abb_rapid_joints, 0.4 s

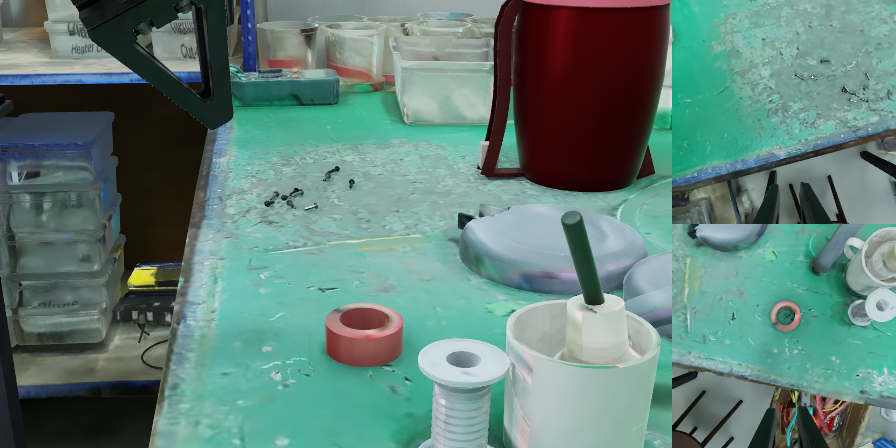R joints 3 89 74 -49 -5 -10, 370 -270 161, 41 12 -90, 24 -97 -2, 16. L joints -27 90 72 -48 -5 -14, 339 162 151, 40 -10 -91, -20 -98 1, 16. Camera 420 -713 256, 3 94 -35, 100 -4 -1
T_ROB_R: MoveAbsJ [3.0,89.2,73.9,-49.4,-5.1,-9.7], vmax, fine, tool0;
T_ROB_R: g_MoveTo 16.0;
T_ROB_L: MoveAbsJ [-26.9,89.6,72.4,-48.3,-4.6,-14.2], vmax, fine, tool0;
T_ROB_L: g_MoveTo 16.1;

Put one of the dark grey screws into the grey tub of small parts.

T_ROB_R: MoveAbsJ [5.7,95.9,72.8,-41.9,-4.5,-10.9], vmax, fine, tool0;
T_ROB_R: g_MoveTo 16.4;
T_ROB_L: MoveAbsJ [-31.3,98.0,73.4,-40.8,-7.0,-17.1], vmax, fine, tool0;
